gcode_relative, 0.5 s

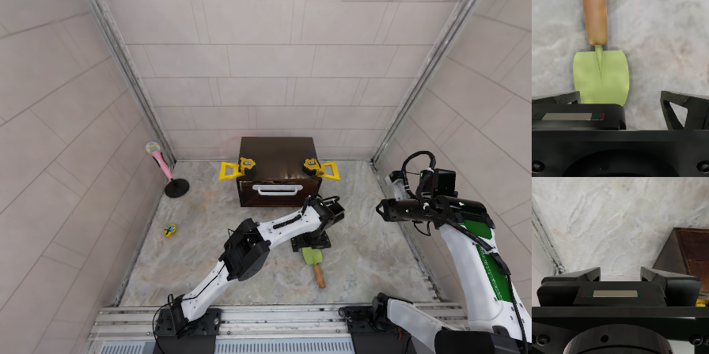R 281 -345 247, 54 5 -84, -7 100 1, 47. L 220 -106 61, -7 -2 -100, -11 99 -1, 91. Camera -51 60 811, 64 -1 -77, -1 -100 0

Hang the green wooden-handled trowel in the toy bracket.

T1 G91 G1 X0.0 Y0.0 Z0.0 A0.0 B0.0 C0.0 S48.4
T2 G91 G1 X-0.5 Y-8.9 Z-3.1 A0.0 B0.0 C0.0 S91.7
